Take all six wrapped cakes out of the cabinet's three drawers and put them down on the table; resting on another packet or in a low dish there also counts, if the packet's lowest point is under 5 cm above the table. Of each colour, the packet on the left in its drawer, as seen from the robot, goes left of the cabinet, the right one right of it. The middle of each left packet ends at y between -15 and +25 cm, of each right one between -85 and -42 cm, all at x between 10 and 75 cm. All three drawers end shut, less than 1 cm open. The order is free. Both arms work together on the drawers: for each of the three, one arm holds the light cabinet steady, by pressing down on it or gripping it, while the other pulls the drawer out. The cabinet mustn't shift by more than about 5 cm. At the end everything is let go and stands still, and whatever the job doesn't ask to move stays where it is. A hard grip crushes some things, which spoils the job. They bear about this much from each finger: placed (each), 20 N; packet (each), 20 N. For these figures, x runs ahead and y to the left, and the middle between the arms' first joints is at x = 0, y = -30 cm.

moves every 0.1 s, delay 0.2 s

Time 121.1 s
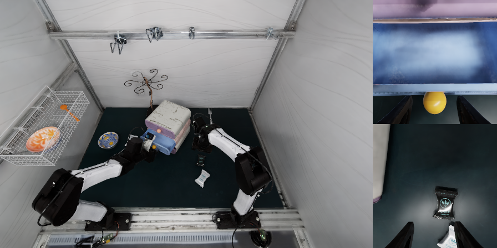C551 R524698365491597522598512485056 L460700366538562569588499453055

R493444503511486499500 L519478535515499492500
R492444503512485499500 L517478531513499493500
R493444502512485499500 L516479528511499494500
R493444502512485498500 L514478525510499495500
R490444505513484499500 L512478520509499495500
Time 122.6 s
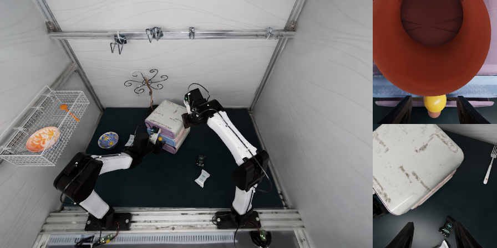C551 R507656381474584548592507539056 L467699379540551576589499454055

R464493527510490502500 L484513471
R472491518508492502500 L488515477
R476490516508493503500 L490514482499500500495
R477488514508494503500 L491512485500500500495
R477489514507494504500 L491514484500500500495
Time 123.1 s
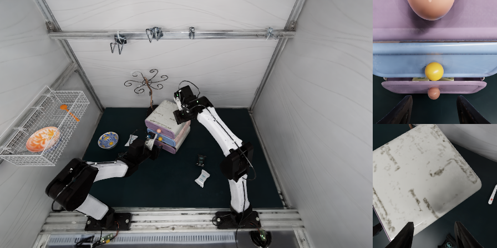C551 R496659390470581550587502549056 L463701372541548578589499454054

R477490513507495503500 L491514485
R480491510506495503500 L492514487
R482491508505496503500 L493514488
R484490507505496503500 L493516488497500501500
R483489508505496503500 L492519487496500502500
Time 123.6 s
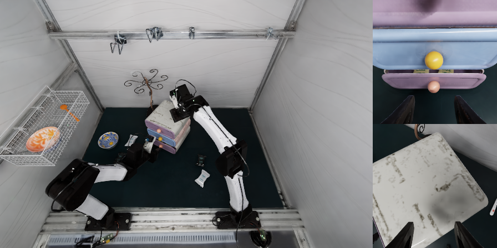C551 R491659395468579552585500553056 L462702369542545579589499454049

R484490507505496503500 L492521486496500502500
R484491505504496503500 L492521486495500502500
R487492501503497503500 L492518488495500502500
R489491500503498503500 L493515489496500502500
R490491500503498503500 L493515490496500502500
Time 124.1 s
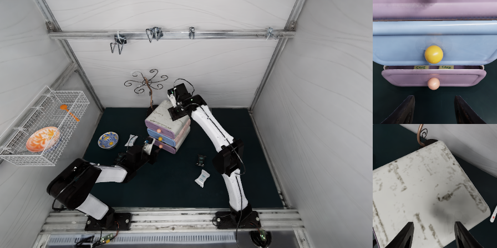C551 R489659397466578553583499555056 L461704368542544580589499454049

R491491500503498503500 L494515489496500502500
R491491500503498503500 L493516489495500502500
R492491500503498503500 L495514491495500502500
R494492500502499502500 L497508495497500501500
R497493501 L498505497
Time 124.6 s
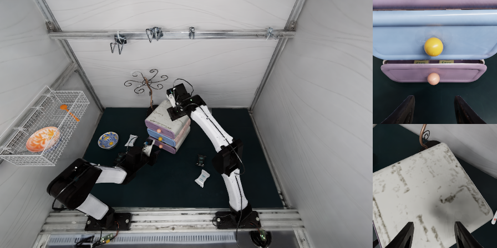C551 R487659397465577553583499556056 L460706366542545579589499454049

R499495501 L498505497
R501502500 L499504498
R501507500 L499502499
R501507500
R501507499
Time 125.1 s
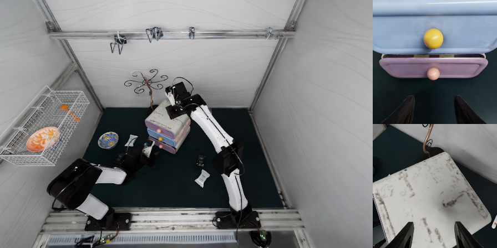C551 R486655398462574555582499557056 L460707365541547578589499454049

R501505499
R502503499
R502503499
R502503499
R502503499
R501502499
hold
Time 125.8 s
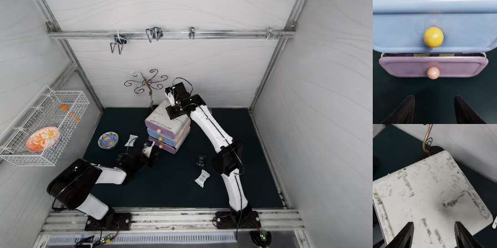C551 R486656398463575555582499557056 L460708365541547578589499454049

hold
hold
hold
R500505501 L505506511
R499511502501500501500 L510512520
R499509502 L510509520
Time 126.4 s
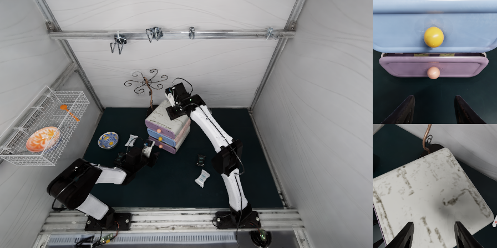C551 R486657397463576554582499557056 L460708365541547578589499454049

R499498502505500503500 L513501525504500498493
R498485503508500505500 L514493527506500497493
R499488501507500504500 L514495528506500498500
R499489501506500504500 L511495522505500498500
R500493500505500503500 L509495518505500498500
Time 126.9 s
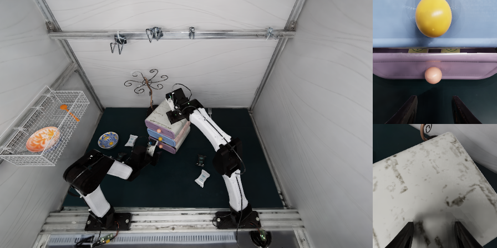C551 R486666397464578552582500557056 L462716371540551576589499454042

R501497498503500502500 L509495517504500498500
R502499497 L509495517504500498500
R502500497 L508494515504500498500
R503503496 L506493511504500498500
R503506496 L505492509504500499500
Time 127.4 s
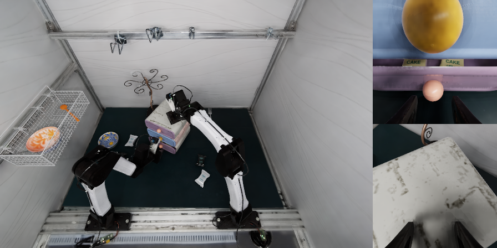C551 R485666398462574555582500557056 L465717375540551576589499454042

R504508495 L504491508504500499500
R505510494 L504492508504500499500
R505510494 L504492508504500499500
R504510494 L504493507503500499500
R504511494497500498500 L503495504
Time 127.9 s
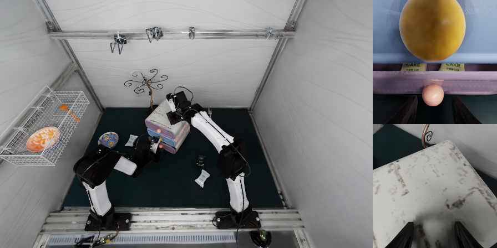C551 R485666398461572557582500557056 L465717376540550577589499454042

R505510494497500498500 L501498502
R505510494497500497500 L501499501
R505510494497500497500
R505510494496500497500
R505510494496500497500
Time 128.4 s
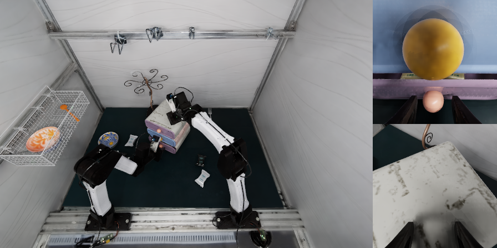C551 R485666398460571558582500557056 L466716377541548578589499454042

R505510494496500497500
R504509495496500497500
R504509495497500497500 L500499500500500500475
R504509495497500497500 L500499500500500500475
R504509495496500497500 L500500499500500500487
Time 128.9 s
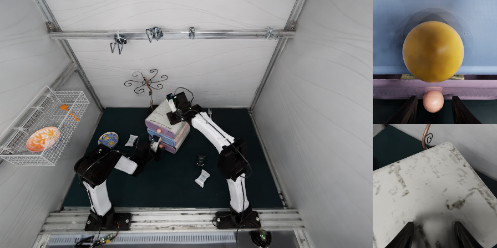C551 R485666398460571558582500557056 L466716378541548578589499454036

R504509495496500497500 L500500499500500500494
R504509495496500497500 L496502491500500500494
R504509495496500497500 L491504483500500500494
R504509495496500497500 L485507471497500501504
R504509495496500497500 L480510461494500503500
R504509495496500497500 L478511456490500505500
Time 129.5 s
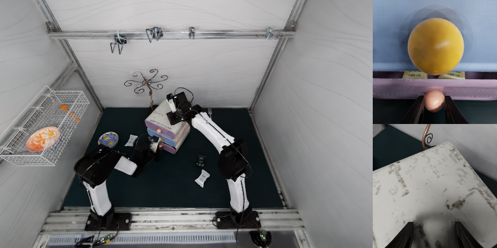C551 R485666398460571558582500557056 L465716376540547579589499455024

R504509495496500497500 L477512455488500506500
R504509495496500497500 L477512455486500507500
R504509495496500497500 L477512454485500508500
R504509495496500497500 L477511454484501508500
R504509495496500497500 L477511454484501508500
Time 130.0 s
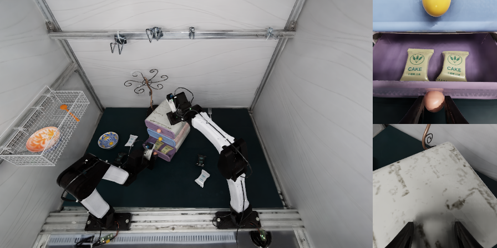C551 R485666398460571558582500557056 L458716363538554575589499455024

R504509495496500497500 L478510456485501507500
R504509495496500497500 L479508457485501507500
R504509495496500497500 L483505465488501506500
R504509495496500497500 L486502471490501505500
R504509495496500497500 L492501482493501503500
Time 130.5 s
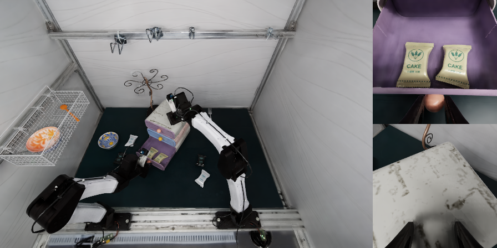C551 R485666398460571558582500557056 L450716349534567567590499455024

R504509495496500497500 L495500489496501502500
R504509495496500497500 L498499495
R504509495496500497500 L499499496
R504509495497500497500 L499499496498501500522
R504509495496500497500 L498499495498501500522
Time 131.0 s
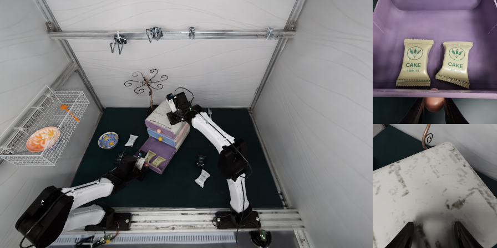C551 R485666398460571558582500557056 L448716344532571563590499455024

R504509495496500497500 L493496488495501502518
R504509495496500497500 L487493480492500504505
R504509495497500497500 L485485479489500506509
R504509495497500497500 L484483478485500508506
R504509495496500497500 L483483480480501511511
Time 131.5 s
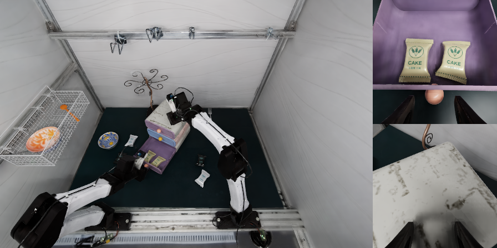C551 R485666398460571558582500557056 L447712342532572562589499455051

R504509495496500497500 L482485478476501513508
R504509495496500497500 L485492490473501514506
R504509495496500497500 L489501501471501514500
R504509495496500497500 L492512509472501513500
R504509495496500497500 L494514509477502511500
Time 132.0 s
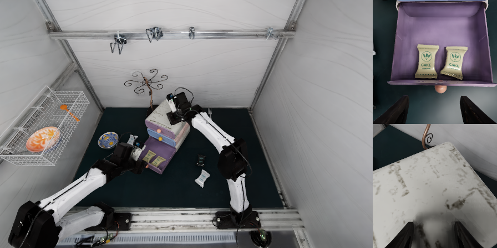C551 R485666398460571558582500557056 L445699345524583550590500456064

R504509495496500497500 L495512504482502508500
R504509495496500497500 L496509501486502507500
R504509495496500497500 L496507500488501505500
R504509495496500497500 L496505499489501505500
R504509495496500497500 L496505498490500504500
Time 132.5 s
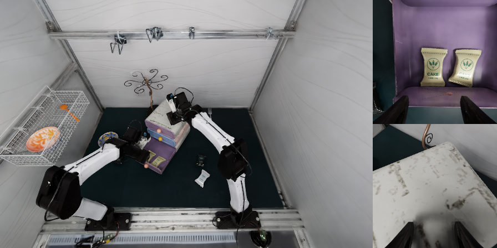C551 R485666398460571558582500557056 L445702354516594531590500455064

R504509495496500497500 L495505496491500504500
R504509495496500497500 L495505495492500504500
R504509495496500497500 L494505496492500504500
R504509495496500497500 L494504497492500504500
R504509495496500497500 L494504496492500504500
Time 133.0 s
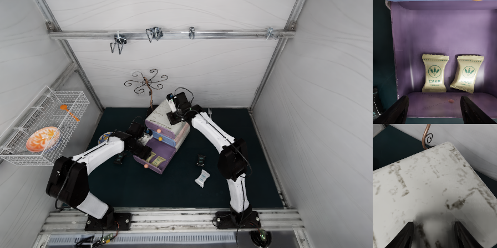C551 R485666398460571558582500557056 L447702358514595527589499455064

R504509495496500497500 L493504492493500504500
R504509495496500497500 L493505489493500503500
R504509495496500497500 L492504488494500503500
R504509495496500497500 L493504488494500503500
R504509495496500497500 L493504489494500503500
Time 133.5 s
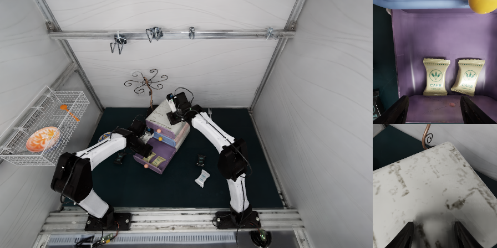C551 R485666398460571558582500557056 L447702360513596524589499455064

R504509495496500497500 L493504489494500503500
R504509495496500497500 L494503491495500502500
R504509495496500497500 L495503493497500502500
R504509495497500497500 L497501496
R504509495496500497500 L499501498
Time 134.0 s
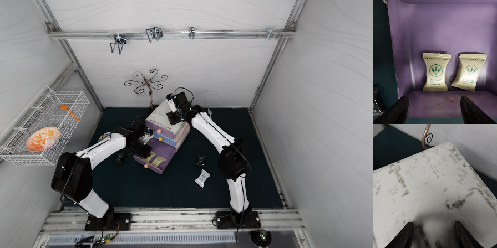C551 R485666398460571558582500557056 L446703358511597520589499455064

R504509495496500497500
R504509495496500497500
R504509495496500497500
R504509495496500497500 L503508507
R504509495496500497500 L505517514
R504509495496500497500 L506526516
R504509495496500497500 L506527516
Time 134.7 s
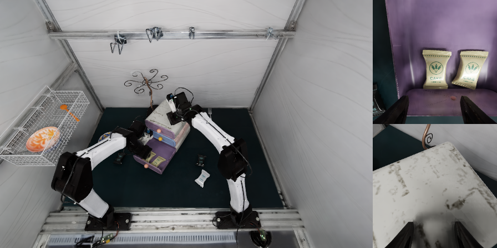C551 R485666398460571558582500557056 L445704358511598519589499455064

R504509495496500497500 L505517513503500499500
R504509495496500497500 L504516509503500499500
R504509495496500497500 L503518505
R504509495496500497500 L502521502
R504509495496500497500 L501520501
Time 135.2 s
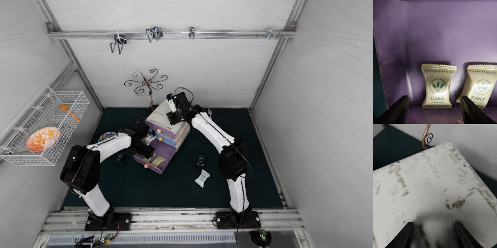C551 R485666398460571558582500557056 L447712362511598519589499455064

R504509495496500497500 L501514501
R504509495496500497500 L501511500
R504509495496500497500 L500511498
R504509495496500497500 L500514496
R504509495496500497500 L499515495
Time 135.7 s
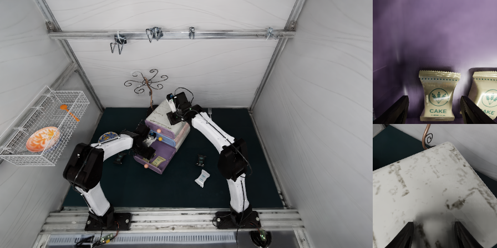C551 R485666398460571558582500557056 L447716363511597520589499455064

R504509495496500497500 L500513496
R504509495497500497500 L500510497
R504509495496500497500 L500508498
R504509495496500497500 L501506498
R504509495496500497500 L500507498
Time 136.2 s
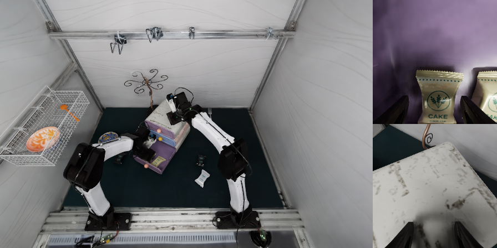C551 R485666398460571558582500557056 L447719362511597520589499455064

R504509495496500497500 L500507497
R504509495496500497500 L500507497
R504509495496500497500 L500505497
R504509495496500497500 L500503499
R504509495496500497500
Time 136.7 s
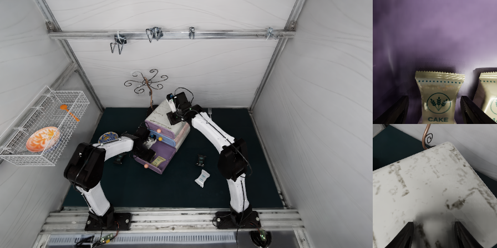C551 R485666398460571558582500557056 L447720362511597519589499455064

R504509495497500497500
R504509495496500497500 L500501499500500500490
R504509495496500497500 L500501499500500500490
R504509495496500497500 L500500499500500500484
R504509495496500497500 L500499500500500500489
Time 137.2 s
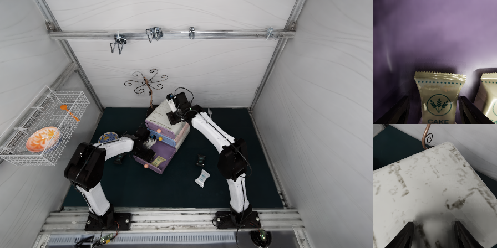C551 R485666398460571558582500557056 L447721362511597520589499455058

R504509495496500497500 L500499500500500500494
R504509495496500497500
R504509495496500497500
R504509495496500497500
R504509495496500497500 L500499500500500500490
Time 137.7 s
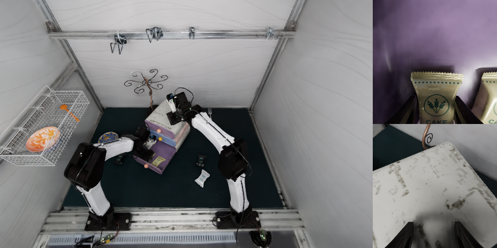C551 R485666398460571558582500557056 L447721362511598519589499455044

R504509495496500497500 L500499500500500500490
R504509495496500497500 L500499500500500500494
R504509495497500497500
R504509495496500497500
R504509495496500497500
R504509495496500497500
R504509495496500497500
R504509495496500497500
R504509495496500497500
R504509495496500497500 L501485502502500499495
R504509495496500497500 L501471503504500498508
R504509495497500497500 L501457504506500497500
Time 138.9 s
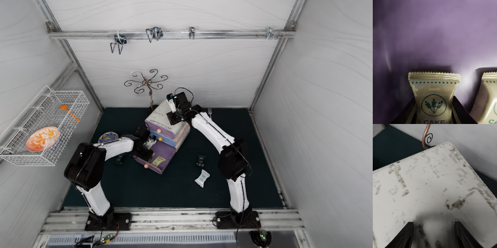C551 R485666398460571558582500557056 L447721361511598519589499455037

R504509495496500497500 L502445506509500495500
R504509495496500497500 L503441507510500495500
R504509495496500497500 L493449509508500495500
R504509495496500497500 L481457510505499496500
R501495493496500497500 L473472511503499498500
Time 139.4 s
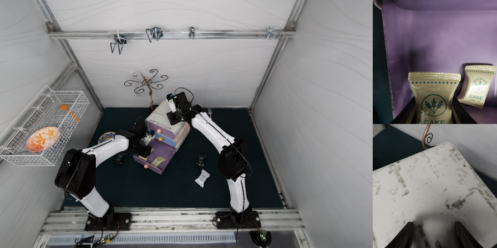C551 R485666398460571558582500557056 L447707362513596526589500455036

R497480490496500497500 L472481510501500498500
R493468490498500498500 L476487509
R486461489500504502500 L473489508502502498500
R484456486502508506500 L468492507502501498500
R483462481501516510500 L466496497501500499500
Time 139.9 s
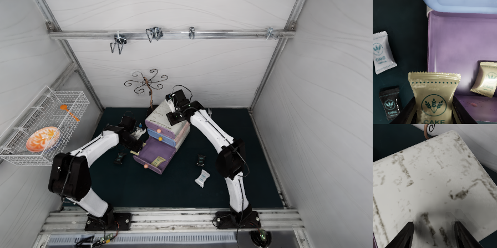C551 R485664394464578551581500558056 L435700366512595527592500460036

R483469479499521512500 L467498488501499499500
R484474477498525513500 L473501476500498499500
R484470477500528516500 L477502468499497499500
R484467478501530517500 L481502465500496499500
R485464477502530518500 L483503464500496499500
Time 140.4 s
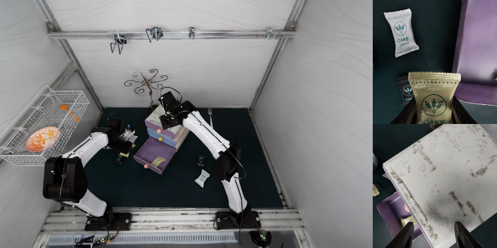C551 R480662381471583548589506544056 L420702362510596526594500465036

R486464477502531519500 L484505462499496499500
R486464479503531520500 L485505464500496499500
R485468481502531519500 L485509464499495500500
R484473481502530519500 L486511464499495500500
R482483482500527516500 L486517467499495500500
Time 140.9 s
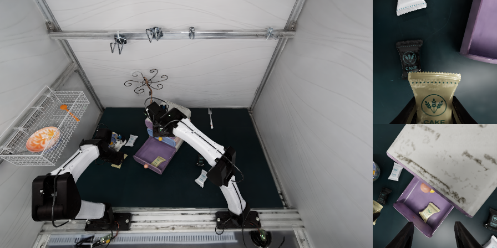C551 R475662367480586547598515514056 L412705346507597523596499474036

R481498481497524512500 L487522469499496500500
R479506483496522510500 L490530478
R479511484496520509500 L493534488503501500500
R479513485496520509500 L496529500505502500500
R478514487496519510500 L497522508506502500500
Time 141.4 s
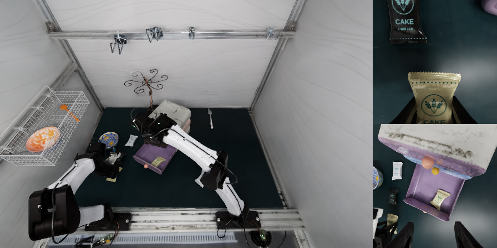C551 R470665355486589543597521486056 L408715331506598517598498481036

R477517491496518510500 L499512512507502500500
R477520493496517510500 L499507511506501500500
R478526498497514507505 L500502508505501500519
R479531502497510505505 L500500506503501499519
R479534508498507503507 L501500503502501499511
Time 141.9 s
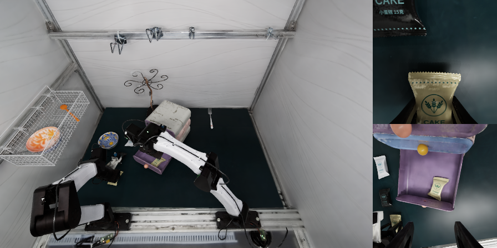C551 R467676348495594535592518466057 L407722330505598520598499480040

R480533512499506503505 L501500502
R481530516500505504506 L501487502
R482523518501504506500 L501477502
R482516517502504507500 L501469503
R483507517504504507500 L501474505503501499500
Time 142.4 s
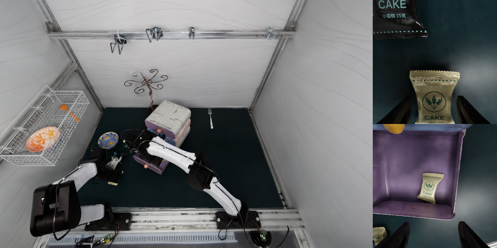C551 R465694346505596526591507459067 L407721330505598520598499480055

R483506516504503507505 L501479501
R482504515504503507505 L502483498
R482501516504503508500 L502481500
R483500516505503508500 L501480503
R485499515504503507500 L501483503
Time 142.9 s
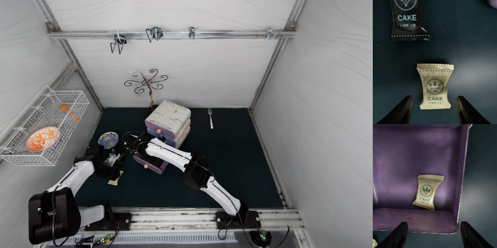C551 R464701348508597523591503458072 L406714331505598520598500480055

R485499514504503507500 L502485502
R485500514504503507500 L501485502
R487501513504503506500 L501484503
R487498513504502507500 L501485504503501499500
R487495513505502507500 L501488504
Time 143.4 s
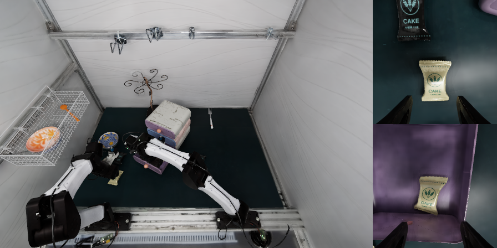C551 R464704349509597522590502457072 L406709331505598519598499480055

R487493513505502508500 L501491504
R487493513505502508500 L501492504503501499500
R486493513505502508500 L501492505503501499500
R486492513505502508500 L501493505503500499500
R487492511505502507500 L501496503
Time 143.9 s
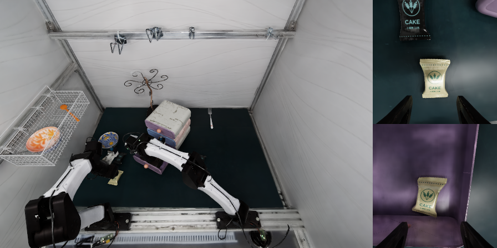C551 R464705349509597522590501456072 L407708331505598519598499480055

R489493508504501506500
R493496505503501503500
R497498503
R499499502
R502502500
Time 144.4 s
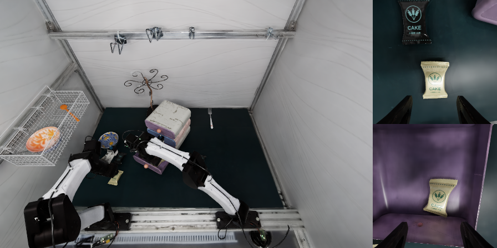C551 R460703352503597525589509455072 L407706332506597522598499480055

R503503500
R503503500
R503503499
R502503499
R502502499
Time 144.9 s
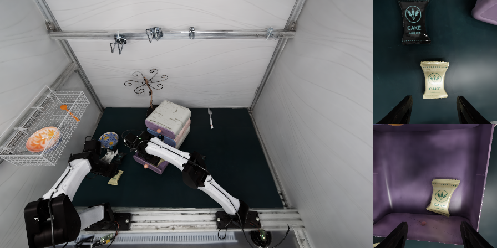C551 R460703352502596526589510455072 L407706332506597522598499480055

R502502499
R502501499
R502501499
R502500499
R502500499
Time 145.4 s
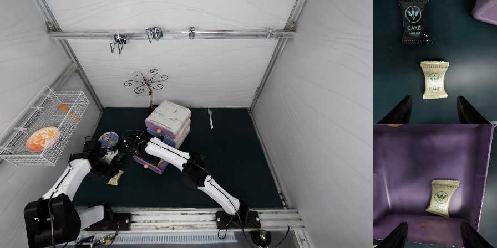C551 R460703353503596526589510455072 L407706332506597522598499480055

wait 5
R504507503500502498500
R509516506501505495500
R509526507501505493500
R509532508500505492500
R506526507499503494500
